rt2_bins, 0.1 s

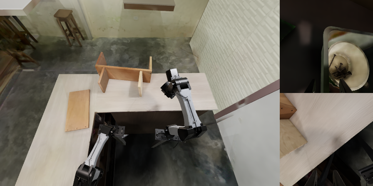R 244 -160 596, 32 9 -94, -61 -74 -28, 25. L -344 438 66, -13 75 -65, 90 37 25, 36. Camera -170 6 1317, 48 2 -88, 7 -100 2

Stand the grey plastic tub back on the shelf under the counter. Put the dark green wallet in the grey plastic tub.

0 128 128 128 128 128 128 186 130 127 132 128 127 128 157
